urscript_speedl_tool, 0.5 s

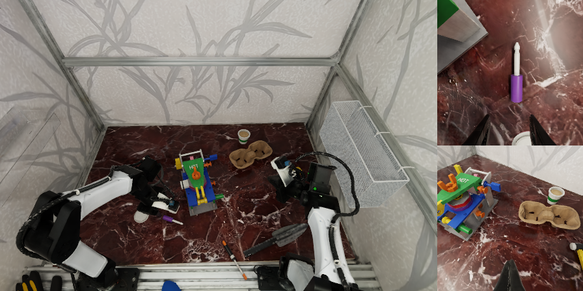R 184 689 404, -58 50 64, 75 2 66, 0. L -226 829 351, 26 96 -6, -33 3 -94, 43. Camera 892, 0 78 63, 100 0 0

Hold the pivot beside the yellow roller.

speedl(in_tool([0.000, -0.001, 0.000, 0.00, 0.00, 0.00]), a=5) # right
rq_move(255) # right
speedl(in_tool([0.000, -0.003, 0.002, 0.02, 0.00, 0.00]), a=5) # left
rq_move(136) # left
